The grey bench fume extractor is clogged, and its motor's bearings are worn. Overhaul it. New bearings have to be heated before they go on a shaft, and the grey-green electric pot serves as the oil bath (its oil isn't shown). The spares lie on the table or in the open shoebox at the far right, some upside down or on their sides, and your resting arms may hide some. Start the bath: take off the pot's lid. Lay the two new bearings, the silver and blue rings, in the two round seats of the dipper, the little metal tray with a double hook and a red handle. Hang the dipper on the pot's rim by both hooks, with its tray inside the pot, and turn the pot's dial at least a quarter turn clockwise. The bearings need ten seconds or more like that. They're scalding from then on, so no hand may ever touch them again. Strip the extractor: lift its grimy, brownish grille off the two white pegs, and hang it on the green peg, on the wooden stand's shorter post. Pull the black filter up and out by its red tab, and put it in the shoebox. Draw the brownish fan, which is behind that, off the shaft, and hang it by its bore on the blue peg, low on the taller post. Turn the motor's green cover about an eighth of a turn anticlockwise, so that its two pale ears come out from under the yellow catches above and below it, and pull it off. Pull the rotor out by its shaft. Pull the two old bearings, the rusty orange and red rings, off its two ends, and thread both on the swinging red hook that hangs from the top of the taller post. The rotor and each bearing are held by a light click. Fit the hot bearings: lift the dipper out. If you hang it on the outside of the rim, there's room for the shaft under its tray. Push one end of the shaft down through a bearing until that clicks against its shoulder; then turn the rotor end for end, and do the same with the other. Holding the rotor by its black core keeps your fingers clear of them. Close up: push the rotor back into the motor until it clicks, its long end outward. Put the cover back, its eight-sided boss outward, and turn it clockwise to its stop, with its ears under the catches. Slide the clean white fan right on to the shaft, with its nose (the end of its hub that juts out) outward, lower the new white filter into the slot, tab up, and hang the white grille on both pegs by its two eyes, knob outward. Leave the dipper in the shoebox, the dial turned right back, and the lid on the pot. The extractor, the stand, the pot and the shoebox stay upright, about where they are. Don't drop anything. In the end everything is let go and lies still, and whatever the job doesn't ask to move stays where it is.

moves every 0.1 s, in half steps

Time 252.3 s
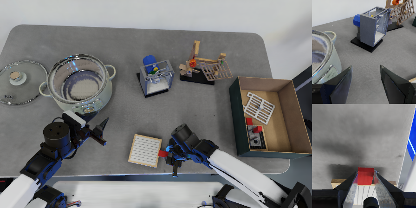C564 R520701292462592510485504401024 L464668319555538574581497442050

R498414552533462471490 L564440589534550472540
R500414564539452462490 L565432587537552470526
R502412574543446458490 L557438576534546472509
R503410572545446457490 L548446562530540476500
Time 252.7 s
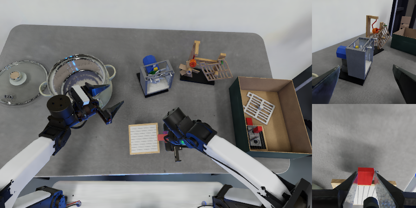C564 R519684306477594525516529406024 L475659336579514559560497420083

R502410574546446456490 L533462540520528483500
R502408574545446454490 L521476524513518490500
R500406575545446454490 L510490510506510494500
R500406578546446456490 L501498504
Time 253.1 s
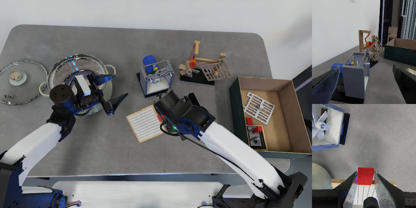C564 R517666320489588546553544428024 L479655341586504551551501414083

R499406579547444454490
R497406581547444454490 L499504501
R496404582549446456490 L499506501
R493404582549446456490 L499506501
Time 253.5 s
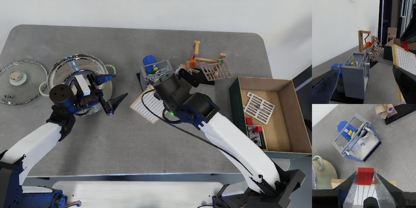C564 R516649334491575566583542464024 L478655341586504551551500414083

R490404585550446457490 L499504501
R490406585550446457490
R487410585550446457490
R483414583550444457490
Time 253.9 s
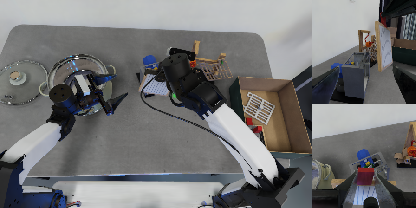C564 R516634349484557580597523503024 L478655341586504551551500414083

R480428575547448463490
R481440566543452467490
R484470544531466478490
R487496527521478488490
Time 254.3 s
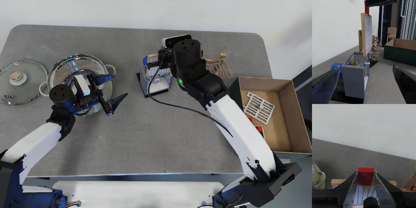C564 R514629360473544585596501529024 L478655341586504551551500414083

R486512511511488495490
R491510506508494500490
R493496501508496503490
R493486501507498504490
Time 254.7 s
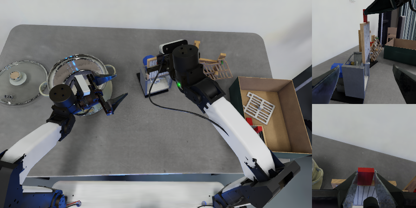C564 R514633361472544585595498532024 L478655341586504551551500414083

R494482503506498503490
R494484503506498503490
R493484501506498503490
R493484501506498503490
